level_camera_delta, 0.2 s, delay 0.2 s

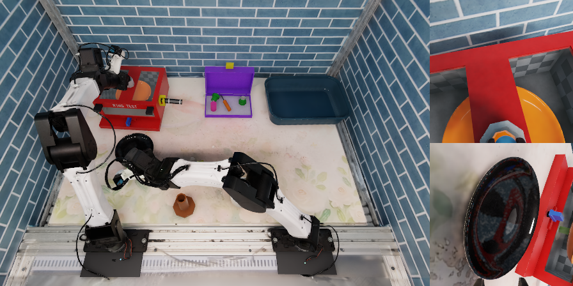R -257 760 387, -48 62 62, -33 -78 52, 22. L -349 669 700, 21 64 74, 96 0 -27, 15. Camera 833, 1 86 51, 100 -1 0

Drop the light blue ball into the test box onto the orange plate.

R501520484499505492499 L499499500500500500495
